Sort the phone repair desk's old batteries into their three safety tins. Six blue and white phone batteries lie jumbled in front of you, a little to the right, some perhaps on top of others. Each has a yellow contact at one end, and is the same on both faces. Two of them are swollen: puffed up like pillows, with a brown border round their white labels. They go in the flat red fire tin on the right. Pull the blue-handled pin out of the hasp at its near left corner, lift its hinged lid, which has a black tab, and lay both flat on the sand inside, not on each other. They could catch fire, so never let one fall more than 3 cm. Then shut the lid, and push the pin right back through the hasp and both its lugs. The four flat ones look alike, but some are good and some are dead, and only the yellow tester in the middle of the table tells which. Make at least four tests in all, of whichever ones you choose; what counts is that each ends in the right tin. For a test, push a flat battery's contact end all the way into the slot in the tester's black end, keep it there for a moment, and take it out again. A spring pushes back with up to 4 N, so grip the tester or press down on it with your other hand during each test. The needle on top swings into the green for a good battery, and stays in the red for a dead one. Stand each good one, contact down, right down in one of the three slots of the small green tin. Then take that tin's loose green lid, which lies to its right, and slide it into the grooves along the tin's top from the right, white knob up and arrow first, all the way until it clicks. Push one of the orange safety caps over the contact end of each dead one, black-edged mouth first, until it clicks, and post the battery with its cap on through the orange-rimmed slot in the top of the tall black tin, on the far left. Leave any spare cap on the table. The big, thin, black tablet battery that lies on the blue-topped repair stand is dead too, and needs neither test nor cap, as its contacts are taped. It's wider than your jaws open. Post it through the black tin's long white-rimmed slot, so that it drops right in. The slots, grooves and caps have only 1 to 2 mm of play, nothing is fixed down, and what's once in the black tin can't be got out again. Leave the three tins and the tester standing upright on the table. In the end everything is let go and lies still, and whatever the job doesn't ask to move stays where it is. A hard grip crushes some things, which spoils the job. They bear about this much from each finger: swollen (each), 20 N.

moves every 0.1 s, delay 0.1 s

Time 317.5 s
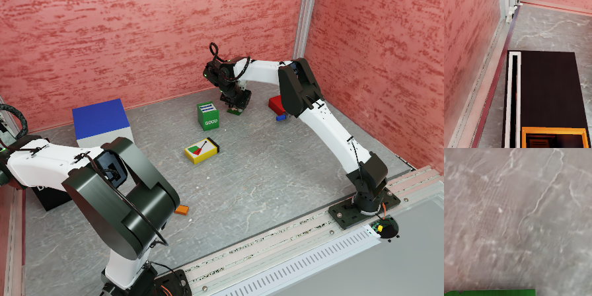C542 R514668498526577558590504456033 L383619375453553570582499557040

R499510497
R498504499
R498500500
R499498500
R499498500
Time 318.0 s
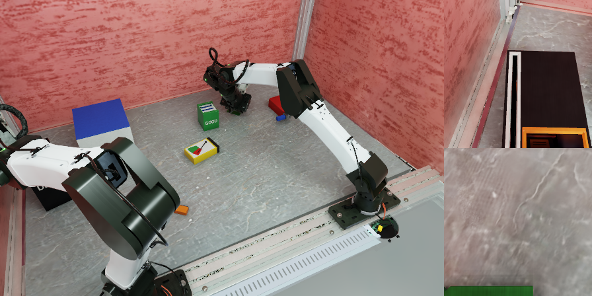C542 R514671497525578557590502457033 L383619375453553570582499557040

R499498500
R499498500
R500498500
R499498500
hold
R500498500
hold
R500498500
R499498500
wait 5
R501500500500501500494
R501500500500501500494
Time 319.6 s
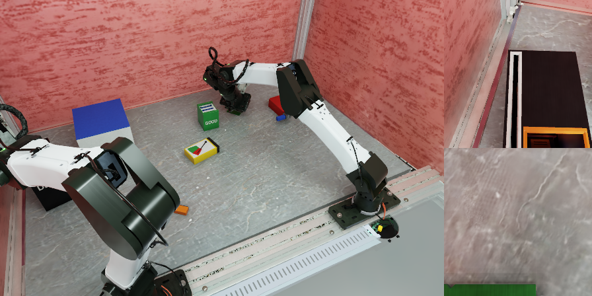C542 R514670497525578557590502457031 L383619375452553570582499557040

R501501500500501500487
R501502500500500500487
R501502500500500500487
R501502500500500500490
R501502500500500500494
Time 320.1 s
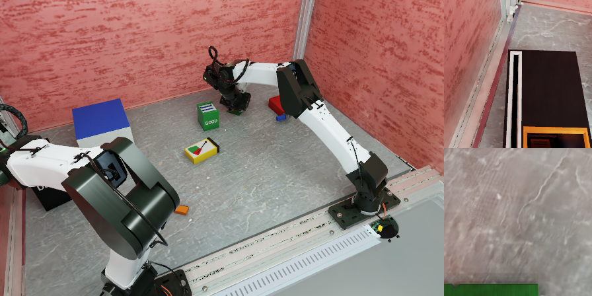C542 R514670498525578557590503457018 L383619375452553570582499557040

R501502500500500500494
R501502500500500500494
R501502499500500500504
R501503499
R501503499
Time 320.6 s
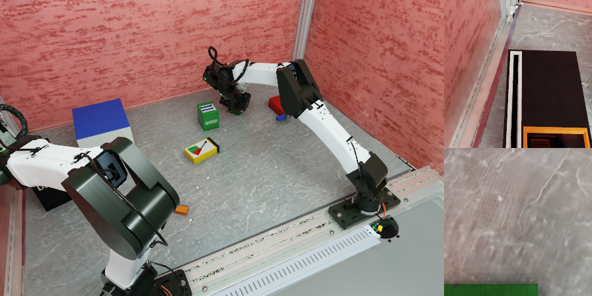C542 R514669498525577558590503457018 L383619375452553570582499557040

R501503499
R501503499
R501503499
R501503499
R504499495497500499500
R508495492495500497500
R501485497496497499500
R493474502498494501500
R477458503500483504500
R464446503503473507500
